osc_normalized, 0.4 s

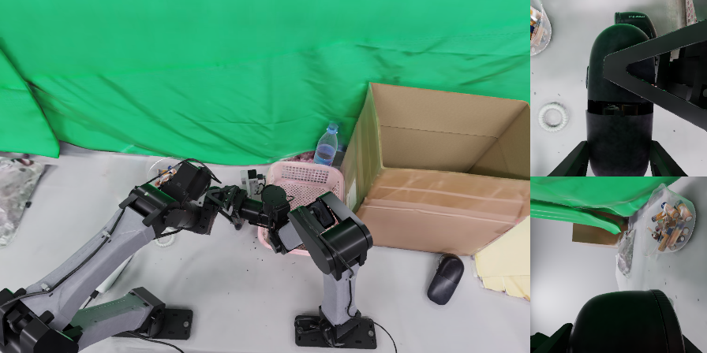R 297 98 132, 28 96 -6, 10 -9 -99, 77. L 225 118 165, 37 -13 -92, -20 -98 6, 53. Camera -109 -40 877, 55 0 -84, 4 -100 2

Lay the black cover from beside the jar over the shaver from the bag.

[0.006, -0.004, -0.002, 0.000, 0.000, 0.000, 0.22, 0.055, -0.017, 0.024, -0.013, -0.021, -0.012, -0.04]
